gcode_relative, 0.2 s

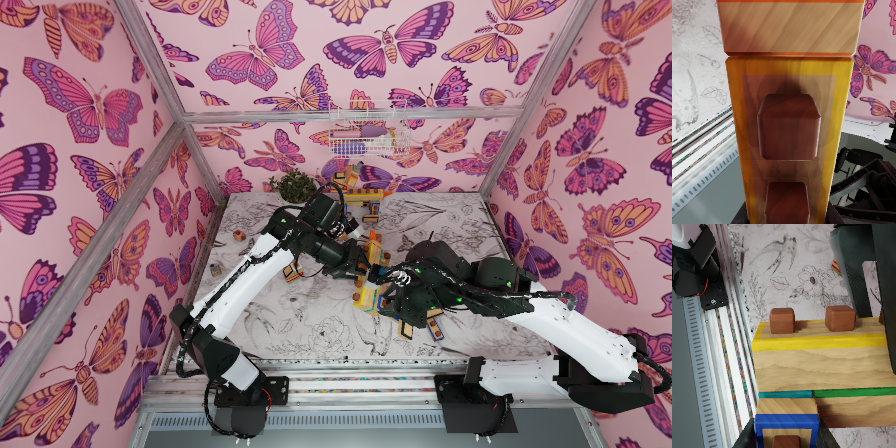R 121 -42 313, 16 60 -78, 96 -27 -1, 31. L 197 -5 312, -19 -78 -60, -14 -58 80, 31. Camera -121 59 908, 62 1 -79, -1 -100 -2

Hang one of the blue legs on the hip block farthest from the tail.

T1 G91 G1 X0.4 Y0.5 Z1.5 A-0.7 B0.0 C0.0 S0.0
T2 G91 G1 X0.0 Y0.3 Z0.3 A0.0 B0.0 C0.0 S0.0
